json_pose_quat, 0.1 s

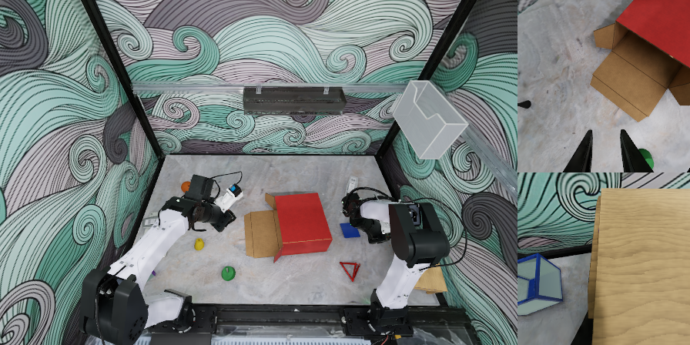R 274 -423 58, -3 -82 -57, -99 11 -11, 10. L 288 173 169, 40 -41 -82, -71 -70 0, 30. Camera -122 68 884, 65 1 -76, 1 -100 0
{"right": {"position": [0.274, -0.423, 0.058], "rotation": [0.311, 0.571, -0.678, 0.343], "gripper": 0.010}, "left": {"position": [0.288, 0.173, 0.169], "rotation": [0.117, 0.879, -0.368, 0.278], "gripper": 0.030}}

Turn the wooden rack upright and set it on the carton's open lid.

{"right": {"position": [0.275, -0.423, 0.062], "rotation": [0.308, 0.570, -0.679, 0.346], "gripper": 0.000}, "left": {"rotation": [0.118, 0.879, -0.369, 0.279]}}
